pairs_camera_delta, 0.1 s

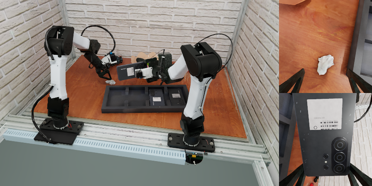R 32 -137 1102, -56 -24 79, -9 -93 -34, 79. L -193 -114 1234, 54 59 60, 27 56 -79, 91. Camera 701, 0 -81 -59

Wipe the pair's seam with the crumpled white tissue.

R: grip=-41 | L: position x=+9 y=+8 z=+14 rotation rx=+0.9 ry=+0.3 rz=-0.5 grip=-14
